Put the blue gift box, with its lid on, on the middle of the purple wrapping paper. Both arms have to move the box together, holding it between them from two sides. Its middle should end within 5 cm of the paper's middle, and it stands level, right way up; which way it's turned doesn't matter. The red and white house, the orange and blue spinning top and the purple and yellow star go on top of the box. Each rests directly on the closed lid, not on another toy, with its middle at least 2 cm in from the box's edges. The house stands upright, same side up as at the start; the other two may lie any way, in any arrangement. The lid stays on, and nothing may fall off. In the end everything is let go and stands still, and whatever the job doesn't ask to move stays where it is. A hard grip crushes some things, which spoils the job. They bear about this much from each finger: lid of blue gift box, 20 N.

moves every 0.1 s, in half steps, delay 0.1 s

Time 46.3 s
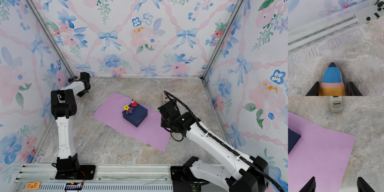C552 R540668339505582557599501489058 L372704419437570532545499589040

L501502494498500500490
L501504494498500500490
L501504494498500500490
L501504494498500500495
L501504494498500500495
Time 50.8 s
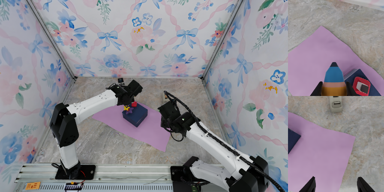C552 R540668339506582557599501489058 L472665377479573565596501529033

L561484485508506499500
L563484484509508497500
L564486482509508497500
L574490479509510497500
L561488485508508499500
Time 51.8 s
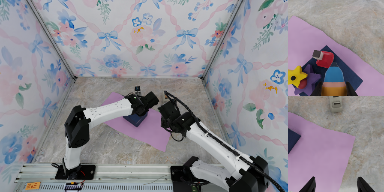C552 R540668339506582557599501489058 L494673367490572568599501513033

L521538507507512497500
L525524510507510493500
L524510512507510493500
L522506512507506493500
L519506509505506493500
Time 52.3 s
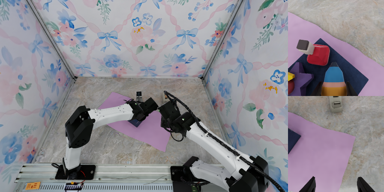C552 R540668339506582557599501489058 L495681366492572569600503508033

L517508507505504495500
L515512506503504496500
L515510506505504495500
L513512506503504496500
L514510504
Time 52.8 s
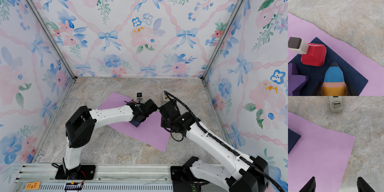C552 R540668339506582557599501489058 L496684367494571570600501507033

L515500506
L514500504
L512500504
L512500504
L512500504
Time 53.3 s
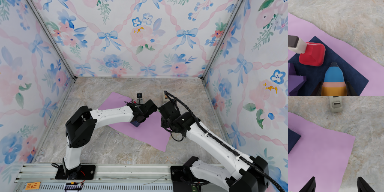C552 R540668339506582557599501489058 L496685367495571570600501506033

L510500504
L508500501
L506500501
L504500501
hold
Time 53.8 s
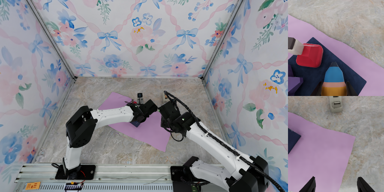C552 R540668339506582557599501489058 L497685367496571571600500506033

hold
L502500500500500498524
L502500502500500498524
L502498500500500500514
L500492500
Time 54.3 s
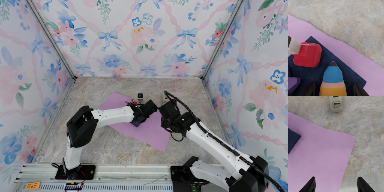C552 R540668339506582557599501489058 L497686367496571570600500505056

L500490500
L498490502
L498462502
L498432502
L492400497
L483382491
L449400478
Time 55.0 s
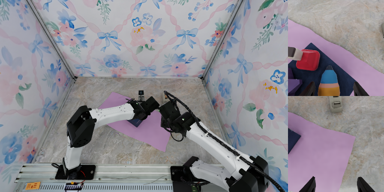C552 R540668339506582557599501489058 L499679368497571570600499505056

L422422467
L411448459
L405476462
L406494465
L408502465
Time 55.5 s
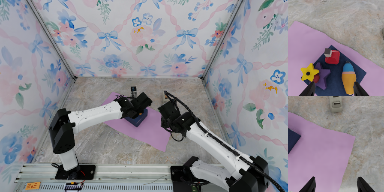C552 R540668339506582557599501489058 L489666364497570571600499505056

L414496468
L420490471505500495500
L425488474505500493500
L448490484505500495500
L458492487503500494500
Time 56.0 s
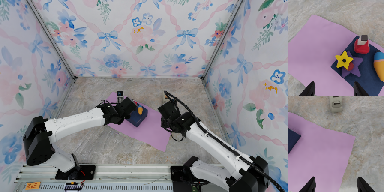C552 R540668339506582557599501489058 L470668356494572570600502506056

L461496488
L458500483
L462494486
L471494489
L475496490
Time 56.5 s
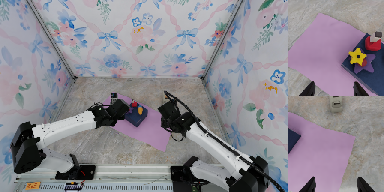C552 R540668339506582557599501489058 L463668354495571570600501506056

L475498490
L475498490
L475496492
L479496493
L485496494
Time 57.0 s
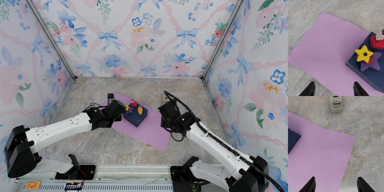C552 R540668339506582557599501489058 L459668352495572570600501506056

L491498494
L492498497
L492498497
L492498497
L492498497
L494496499
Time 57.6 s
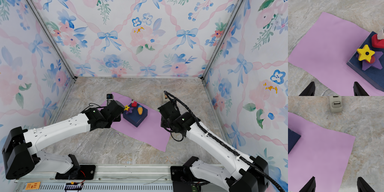C552 R540668339506582557599501489058 L458668352495571570600501506056

L496496499
hold
hold
hold
hold
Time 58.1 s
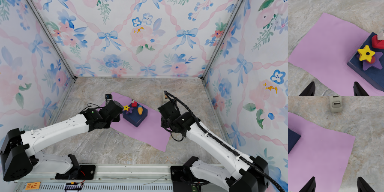C552 R540668339506582557599501489058 L457668352496571570600500506056

hold
hold
hold
hold
hold
